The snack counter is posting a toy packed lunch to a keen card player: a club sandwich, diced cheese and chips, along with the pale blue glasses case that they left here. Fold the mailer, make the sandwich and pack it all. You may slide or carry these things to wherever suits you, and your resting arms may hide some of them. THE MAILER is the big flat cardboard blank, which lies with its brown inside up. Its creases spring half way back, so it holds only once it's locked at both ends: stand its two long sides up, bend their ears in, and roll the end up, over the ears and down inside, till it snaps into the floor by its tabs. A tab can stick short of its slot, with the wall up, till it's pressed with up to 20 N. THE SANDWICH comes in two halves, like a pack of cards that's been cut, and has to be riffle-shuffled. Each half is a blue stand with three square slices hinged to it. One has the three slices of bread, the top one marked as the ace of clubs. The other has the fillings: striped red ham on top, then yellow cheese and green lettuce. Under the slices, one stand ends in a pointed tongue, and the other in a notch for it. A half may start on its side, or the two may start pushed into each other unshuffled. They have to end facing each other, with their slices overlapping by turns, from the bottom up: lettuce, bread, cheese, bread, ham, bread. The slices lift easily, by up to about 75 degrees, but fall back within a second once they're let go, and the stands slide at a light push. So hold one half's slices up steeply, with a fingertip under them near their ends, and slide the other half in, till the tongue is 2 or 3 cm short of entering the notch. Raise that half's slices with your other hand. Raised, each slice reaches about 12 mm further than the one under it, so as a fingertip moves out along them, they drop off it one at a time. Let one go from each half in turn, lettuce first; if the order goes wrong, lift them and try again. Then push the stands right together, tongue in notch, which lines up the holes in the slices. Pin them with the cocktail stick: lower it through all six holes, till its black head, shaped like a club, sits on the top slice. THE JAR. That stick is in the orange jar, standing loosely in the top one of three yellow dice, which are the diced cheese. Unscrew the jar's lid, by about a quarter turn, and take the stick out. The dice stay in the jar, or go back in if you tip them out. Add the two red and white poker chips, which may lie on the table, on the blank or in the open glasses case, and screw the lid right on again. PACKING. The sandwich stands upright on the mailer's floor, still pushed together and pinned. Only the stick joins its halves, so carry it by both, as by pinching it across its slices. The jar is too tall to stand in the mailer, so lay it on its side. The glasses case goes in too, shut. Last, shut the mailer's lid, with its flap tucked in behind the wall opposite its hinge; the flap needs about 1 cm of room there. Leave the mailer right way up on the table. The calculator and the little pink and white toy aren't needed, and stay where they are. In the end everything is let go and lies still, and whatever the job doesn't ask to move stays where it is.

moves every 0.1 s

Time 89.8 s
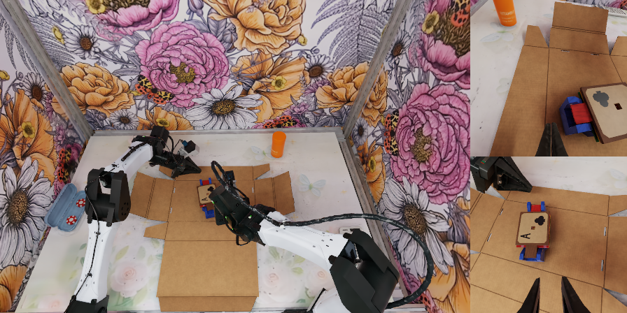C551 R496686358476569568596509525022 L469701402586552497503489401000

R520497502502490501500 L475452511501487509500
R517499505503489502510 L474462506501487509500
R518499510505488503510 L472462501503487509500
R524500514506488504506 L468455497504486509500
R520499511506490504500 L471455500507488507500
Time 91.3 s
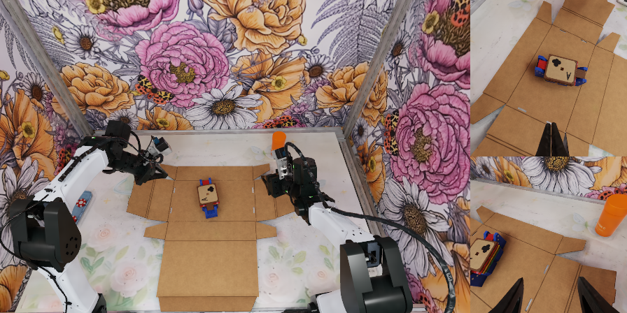C551 R531682383457550575589510545058 L445677377564574518541486410000

R520499512507487504505 L463490478501487510500
R517496511507489503500 L468490483502489509500
R514489514508489504510 L467489482502489509500
R514485516510488504510 L466491480501488510500
R520486520510488505506 L463491474500487510500
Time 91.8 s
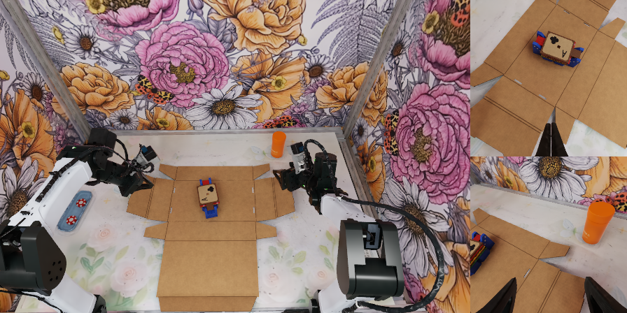C551 R543682391451544575586510550070 L436674365555581521551488415000

R517490514508490504500 L468491481501489509500
R513492515509489504508 L468490480501488509514
R510492517510488504508 L466492479500488510506
R514492523512488504500 L462494473498487511500
R511493516509490503500 L468493481500489509500
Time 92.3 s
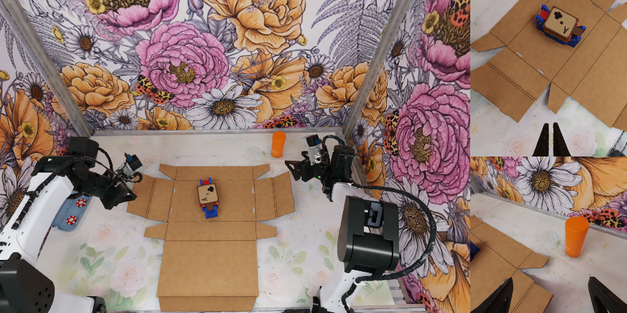C551 R555682401445535576583508556077 L426670353544586524562491422003

R507495518510490503500 L467494482500489510512
R501497523511489504500 L463495481500488510512
R502501530513488504500 L457495477499486512507
R500503520509490504500 L465495484500489510500
R500504520508491505500 L466495483501490510518
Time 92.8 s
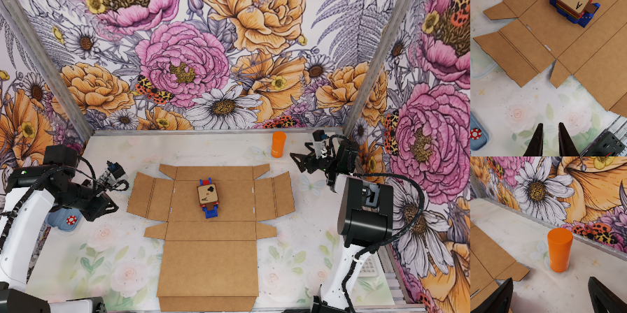C551 R560684412439524575578503563077 L416667344533591526572495430018

R497503524509490505500 L463496483500490510518
R497507533510490506500 L456495479501489512509
R496510523506492506500 L464494484501491511500
R494516515502494506500 L464494483501492511517
R492517511501495505500 L461494483501491511517
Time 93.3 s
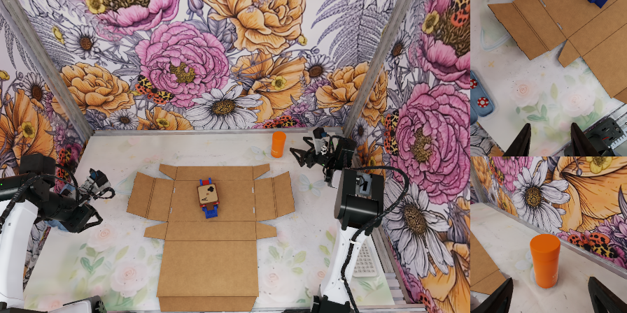C551 R561690424434514573574499567077 L405666335521594528580500440044

R492519514500495505500 L455492481501489512510
R492517509499496504500 L465492487502493511500
R490518503497496504500 L469492489502495510518
R488515499497496503500 L470491491503496510518
R487514499497496503500 L468489492504494510509
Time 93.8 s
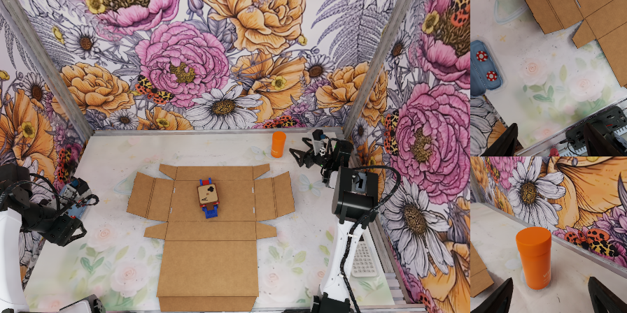C551 R562696428433512573574500567077 L395665328512595527585504448066

R485515498497496503500 L471488493504495510500
R484515498496496503500 L475488496504496510500
R485513498496497503500 L477488498504497509500
R486511498497497502500 L479489499504497509500
R487510498497497502500 L479489499504497508500
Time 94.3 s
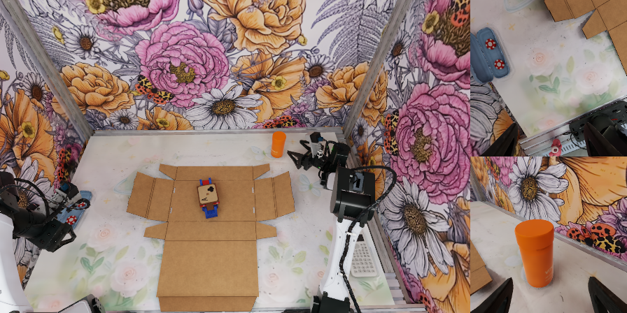C551 R561700429432512573573501568077 L390663324507596528587508451066

R488509498497497502500 L481490500504497508500
R490509499496499502500 L486490502505498505500
R492509500495500502500 L492491504505499503500
R492509500495500502500 L493491505505500502500
R492509499495500502500 L494491506505500502500
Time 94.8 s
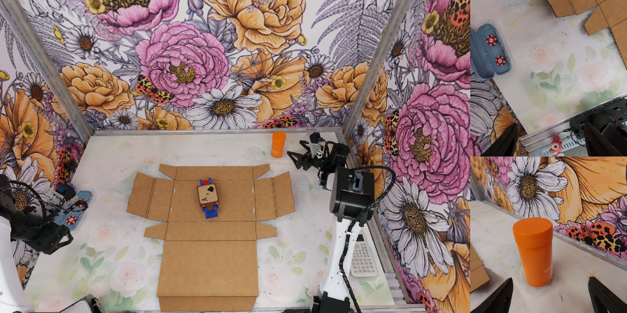C551 R561701429433512573574501568077 L389663323506596528587508452066

R491509499495500502500 L493491507505499503500
R491509498495499502500 L492491507506499503500
R491509498495499502500 L492491507506499503500
R491509497495499503500 L492491507506499503500
R490509498495499503500 L492491508505499503500
R490509497495499503500 L491491508505499503500
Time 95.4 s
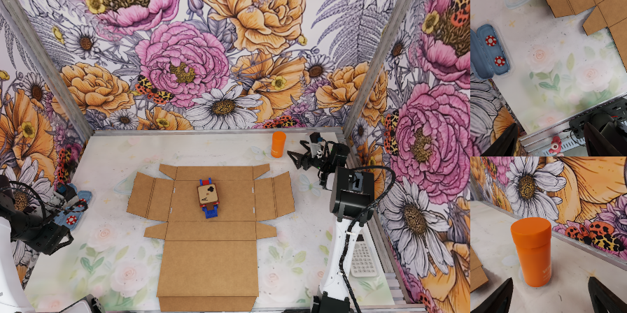C551 R561701429433513574574501567077 L390663323506596528587508452066

R490509497495499502500 L491491508505499503500
R490508497495498502500 L491491508505499503500
R490508497495498502500 L491492508505499503500
R490508497495498502500 L491492508505499503500
R490508497495498502500 L491492508505499503500
R490508497495498502500 L491492508505499503500
R491507497496499502500 L491492508505499503500
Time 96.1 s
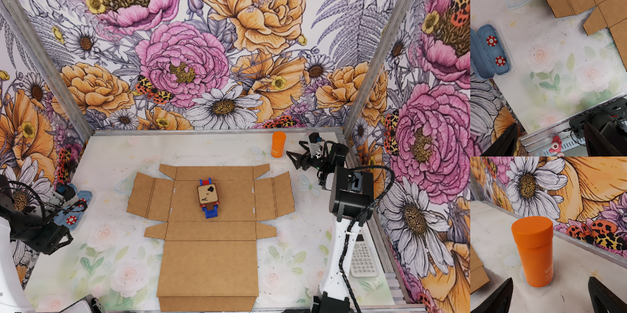C551 R560702429433513573574503567077 L389662323506596528587509452066

R494506498497499502500 L492493508505499503500
R497505498497500501500 L494495507504499502500
R500505498 L496498505503500501500
R500505498 L497498504
R500504498 L497498504
